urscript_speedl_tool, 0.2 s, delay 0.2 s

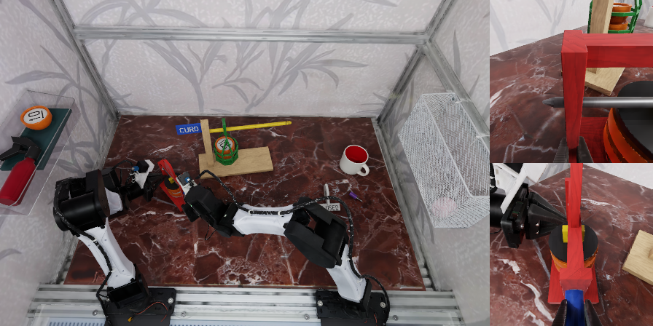R -177 838 450, -58 50 64, 74 0 67, 16. L -289 889 552, 72 26 65, 67 0 -74, 8. Camera 945, 1 82 57, 100 -1 0

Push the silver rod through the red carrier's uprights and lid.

speedl(in_tool([-0.005, 0.004, -0.010, -0.05, -0.04, -0.01]), a=5) # right
rq_move(245) # right
speedl(in_tool([0.000, 0.000, 0.000, 0.00, 0.00, 0.00]), a=5) # left
rq_move(255) # left
